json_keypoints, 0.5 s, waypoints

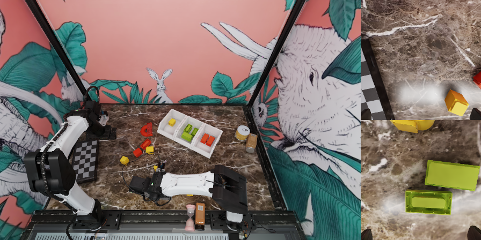R 118 38 76, 30 9 -95, -9 -99 -13, 87. L 358 324 152, 22 1 -98, 3 -100 0, 91. Camera -118 -61 887, 63 -1 -77, 0 -100 1
{"right": {"points": [82.2, 27.2, 189.5, 123.1, 91.0, 82.3, 113.2, -14.3, 68.8]}, "left": {"points": [331.3, 322.6, 268.7, 359.3, 268.0, 151.6, 356.5, 379.3, 151.9]}}

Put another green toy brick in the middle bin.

{"right": {"points": [71.4, 27.9, 183.4, 115.5, 86.9, 74.6, 104.5, -19.2, 65.3]}, "left": {"points": [331.0, 322.6, 268.7, 359.1, 268.0, 151.5, 356.3, 379.4, 151.9]}}
